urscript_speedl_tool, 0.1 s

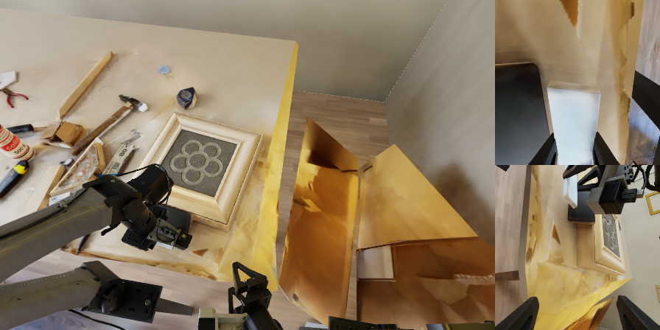R -29 626 79, -48 40 78, 16 -83 53, 80. L -239 668 192, -1 100 -1, -32 -1 -95, 34. Camera 715, 0 85 52, 100 0 0

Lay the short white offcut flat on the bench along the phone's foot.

speedl(in_tool([0.000, 0.000, 0.000, 0.00, 0.00, 0.00]), a=5) # right
rq_move(31) # right
speedl(in_tool([-0.039, -0.023, 0.092, 0.00, 0.00, 0.00]), a=5) # left
rq_move(198) # left
